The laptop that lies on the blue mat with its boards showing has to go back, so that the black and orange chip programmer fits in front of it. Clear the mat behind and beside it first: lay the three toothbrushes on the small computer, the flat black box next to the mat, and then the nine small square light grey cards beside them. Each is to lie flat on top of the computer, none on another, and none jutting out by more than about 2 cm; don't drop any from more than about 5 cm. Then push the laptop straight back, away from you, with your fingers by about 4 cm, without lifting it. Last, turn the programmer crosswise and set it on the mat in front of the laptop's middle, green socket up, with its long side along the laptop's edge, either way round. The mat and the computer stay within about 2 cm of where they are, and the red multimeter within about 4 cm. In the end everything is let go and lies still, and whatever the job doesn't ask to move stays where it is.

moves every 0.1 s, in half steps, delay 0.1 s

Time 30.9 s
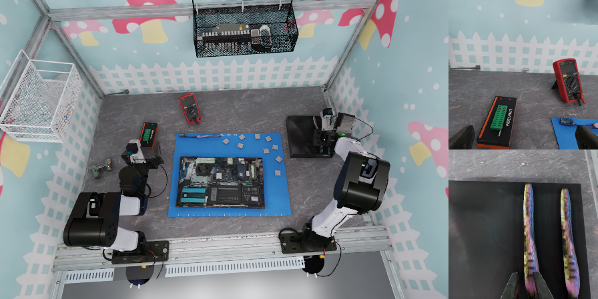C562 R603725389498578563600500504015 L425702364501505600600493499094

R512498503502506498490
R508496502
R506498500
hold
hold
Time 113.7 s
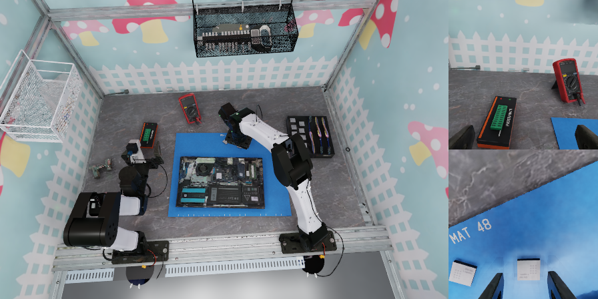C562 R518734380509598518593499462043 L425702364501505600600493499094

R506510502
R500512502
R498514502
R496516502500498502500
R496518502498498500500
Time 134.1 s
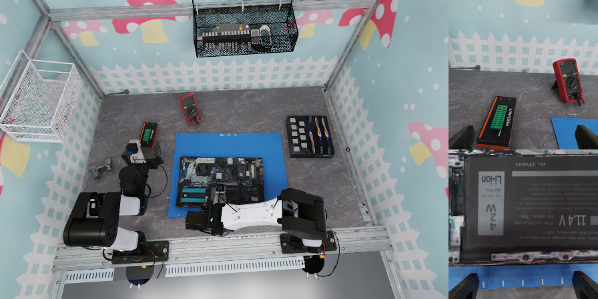C562 R498734306502591542600499498090 L425702364501505600600493499094

hold
R498498508
R499498516
R499498524
R496498528
R494494534506500502500
R492490536510500503500
R491482548518504505500
R492476562524508507500
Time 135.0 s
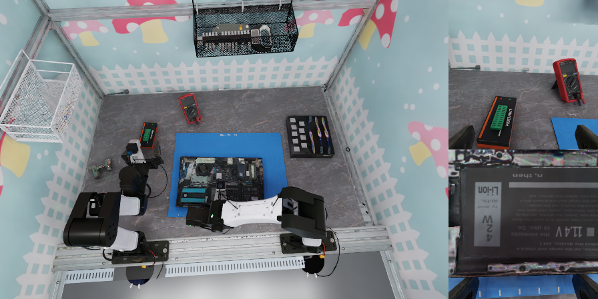C562 R499734308503591541600497498090 L425702364501505600600493499094

R492468576530510508500
R493462590538512508500
R496458604540514508500
R497452618544516509500
R496452632544516509500
R494450642544516509500
R494450642544516509500
R492450640544514509500
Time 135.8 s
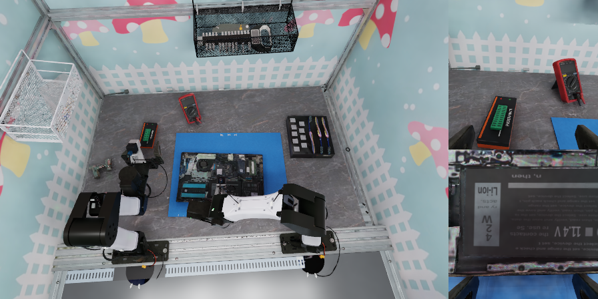C562 R499734314503591542600498497090 L425702364501505600600493499094

R491450628542514508500
R489452618541514510500
R488452605539514510500
R486454597539514510500
R486454595539514510500
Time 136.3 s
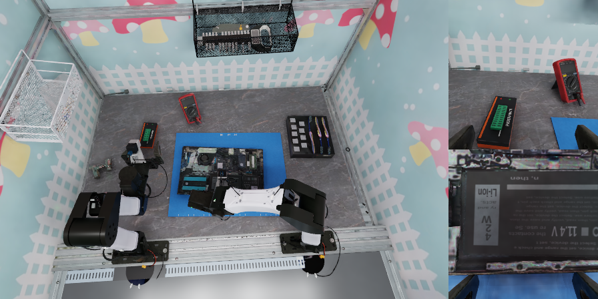C562 R499733320504590543600498496090 L425702364501505600600493499094

R486454595539514510500
R486454595539514510500
R486454595539514510500
R486454595539514510500
R486454595539514510500
R490462572530510508500 L498488508496500500500
R491470548520508507500 L497476514494502502500
R495480522510504505500 L490474531470504502500
R498490496500502502500 L483482545448506503500
R497492490498502502500 L479522553416506505500
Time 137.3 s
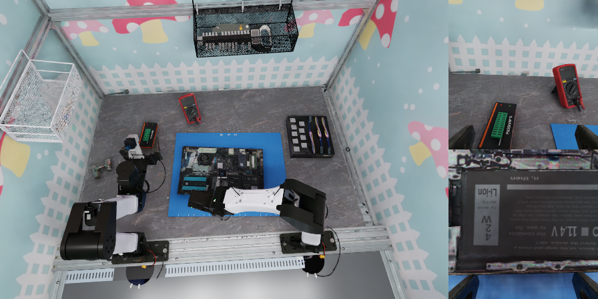C562 R499733320504590543600498496090 L424695367501507600600493499094

R497496482494500502500 L481574547389508506500
R493474490496502506500 L484622537372510505494
R484452491497500510500 L483640525368510504494
R488416493497498512500 L481650515370510504492
R490380495497498514500 L482652503374510505495
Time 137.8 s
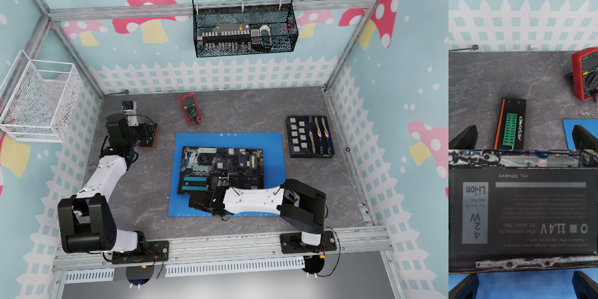C562 R501732319507590543600495495090 L419695386502554584600496500087

R540364502495490512500 L482652495378508505500
R594366507492482506500 L478646491382506505500
R645400514488472497500 L479630477395504506500
R671434522486466491500 L482614463409504507500
R669476522486458491500 L489582443434504504500
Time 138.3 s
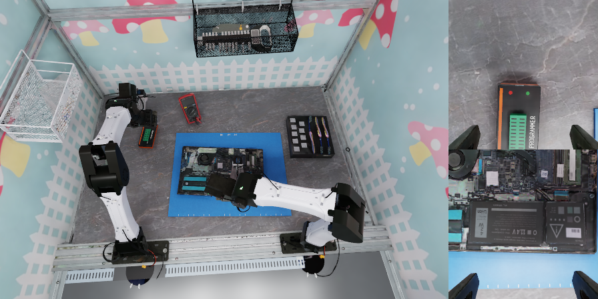C562 R515708322499591542600502500090 L416719398503593537600497498084

R655496523486450495500 L493550444456502503500
R639508520488446499500 L497522448472502502500
R625512521488442501500 L496508468484502501500
R577512512492446504500 L497506478488502501500
R535510510494450506500 L497506482490502501500
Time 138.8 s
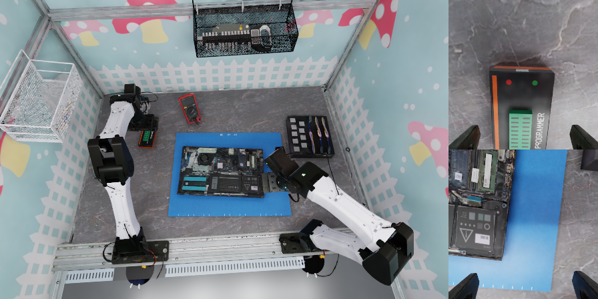C562 R553708328499594534599496512090 L415727394503598518600498497084

R492504504498458508500 L497506482490502501500
R480496505501470510500 L497504484490502501500
R478494507505480510500 L497504486492500502500
R480492507505488510500 L497506490494500502500
R481492509505492510500 L497510490
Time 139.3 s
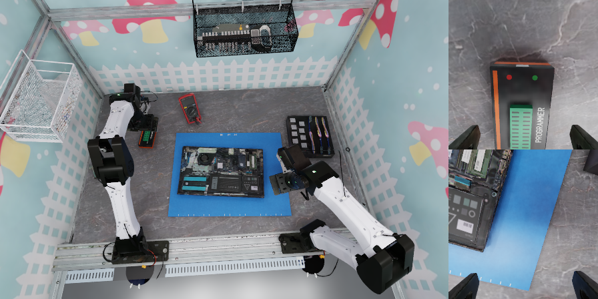C562 R557710328495596529596496529090 L415726393502599517600498497084

R481490509505494510500 L498510494
R483490509505494510500 L498508496
R489492509506496508500 L500506498
R494494508506498504500 L500504498
R498498504 L500504498
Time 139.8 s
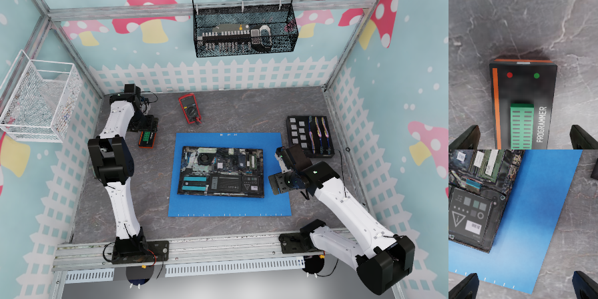C562 R555709329490595530595500532090 L415727392502599515600499497084

L500504498
L500504498
hold
hold
hold
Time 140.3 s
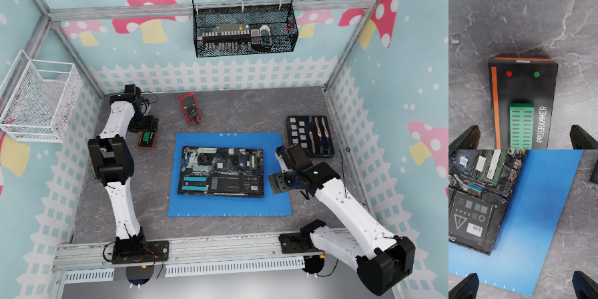C562 R554709329490594531595500532090 L415727392502599515600499497084

L496506500500502500500
L492510502500504500500
L490514501
L494514506
L498516506
L502514508
L502516508
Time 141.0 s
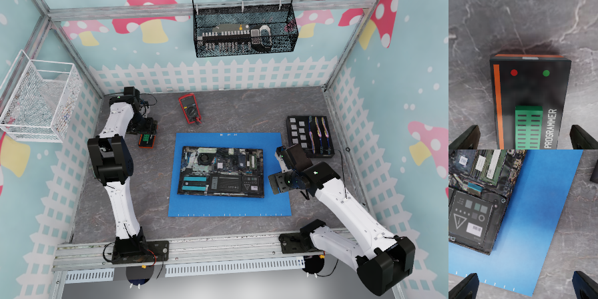C562 R554709329490594531595500532090 L413730391502599513600499496084

L501516510
L501514510
L501514512
L501514512
L501514510
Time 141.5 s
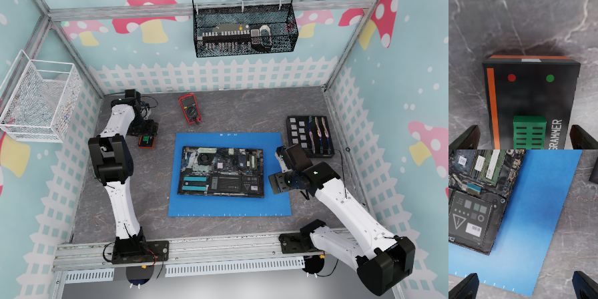C562 R555709329490594532595499532090 L413734391502599513600499496084

L502516508504504498500
L502516508
L501514510
L501514510502502500500
L500500500500500500500
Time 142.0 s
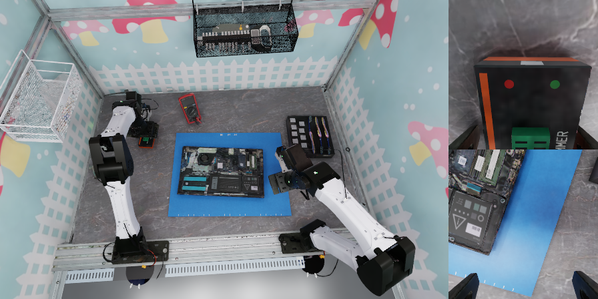C562 R555709329490594532595499532090 L413736390502599512600499495084

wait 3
L502502500500500500460
L502504500500500500460
L502506500500500500460
L502506500500500498460
L502478502502500498460
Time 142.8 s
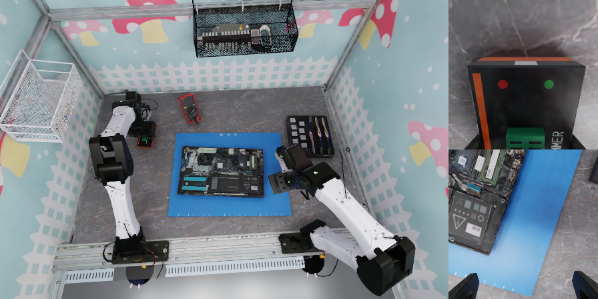C562 R555709329490594532595499532090 L413736390501599512600500495060

L502450504504500498460
L519430485502508498490
L534410470504516498490
L570386440506536498490
L603362414510554499490
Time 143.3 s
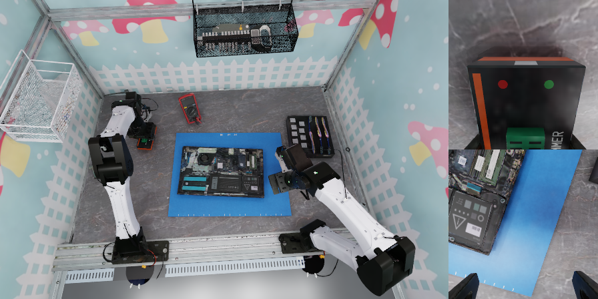C562 R555709329490594532595499532090 L414734386502600508600499492060

L632362405516568497490
L642380408520574495490
L638420402516574495490
L632450399514572495490
L630464397512572495490
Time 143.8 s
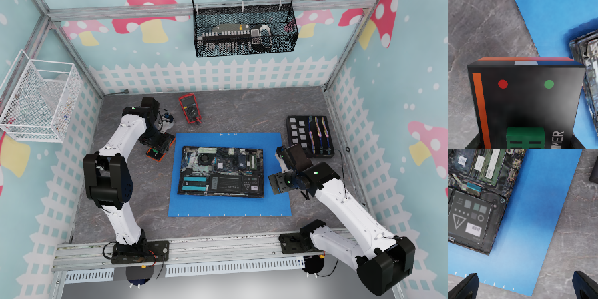C562 R555709329490594532595499532090 L438718364505600507588499453060

L632464403514572493490
L634462406517572491490
L636462406517572489490
L636464400513570489490
L636466398511568487490
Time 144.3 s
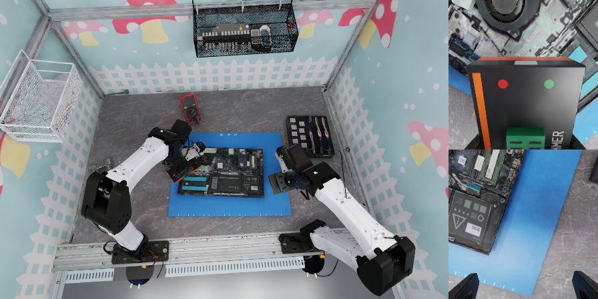C562 R555709329490594532595499532090 L463718340507600503555498417060

L634478396507568488490
L630490391505566490490
L622502397503562490490
L616514405503558490490
L584530437503540490490
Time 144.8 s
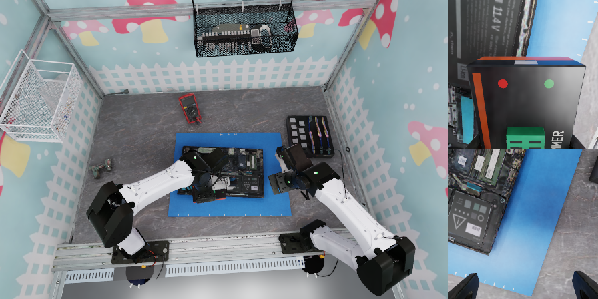C562 R555709329490594532595499532090 L488719317509600499512498401060

L556540463503524490490
L533534490503510488490
L526526503505504488490
L526518505505502486490
L526516505505502486490
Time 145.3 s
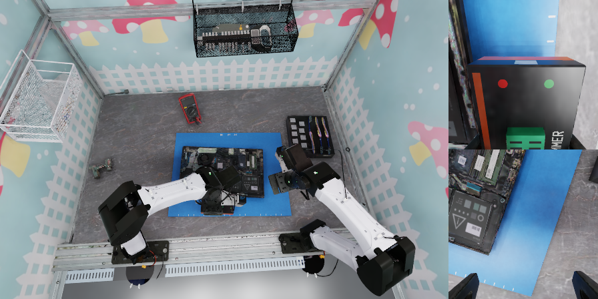C562 R555709329490594532595499532090 L494729310507600497498497400060

L524504505503502488490
L524496505503502490490
L524488503503502490490
L522484503503502490490
L520484503503502490490
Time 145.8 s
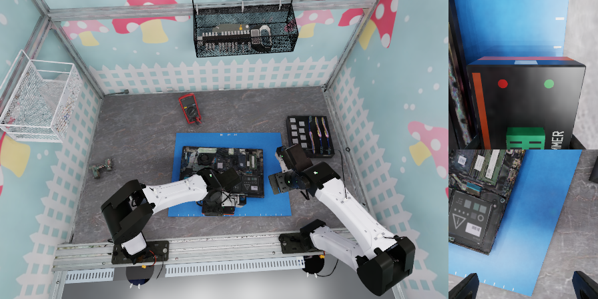C562 R555709329490594532595499532090 L494732310508600497498497400060

L520484503503502490490
L518484503503502490490
L516484503502502492490
L512484503502502492490
L510484503502502494490
